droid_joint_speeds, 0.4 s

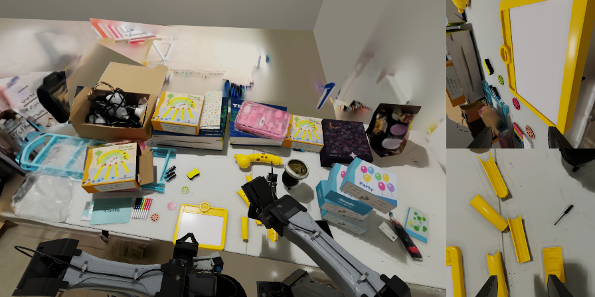R joints 34 66 50 -53 21 42, 240 -142 134, 48 -11 -87, -21 -98 1, 45. L joints -91 58 25 -55 -54 7, 133 101 85, 81 -4 -59, -58 10 -81, 50. Camera -72 10 849, 62 -1 -79, 2 -100 3

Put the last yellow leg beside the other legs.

[0.00, -0.01, 0.00, 0.00, 0.00, 0.00, 0.50, -0.04, -0.04, 0.12, -0.19, 0.00, -0.05, 0.45]
